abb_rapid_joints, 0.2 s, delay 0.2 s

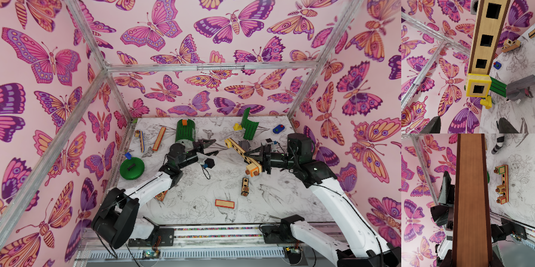R joints 14 57 58 -34 -52 74, 230 -114 305, 31 89 -33, -30 -23 -92, 31. L joints -31 81 41 39 34 61, 311 8 267, 42 -91 0, -45 -21 -87, 57. Camera -105 73 888, 62 0 -78, -2 -100 -1
T_ROB_R: MoveAbsJ [14.0,56.5,57.7,-34.0,-52.3,74.3], vmax, fine, tool0;
T_ROB_R: g_MoveTo 30.9;
T_ROB_L: MoveAbsJ [-30.9,80.8,41.5,39.2,33.7,60.6], vmax, fine, tool0;
T_ROB_L: g_MoveTo 56.9;

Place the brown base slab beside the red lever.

T_ROB_R: MoveAbsJ [14.0,54.6,56.3,-33.0,-54.1,73.7], vmax, fine, tool0;
T_ROB_R: g_MoveTo 0.0;
T_ROB_L: MoveAbsJ [-34.6,82.3,36.7,55.1,39.5,64.3], vmax, fine, tool0;
T_ROB_L: g_MoveTo 57.1;
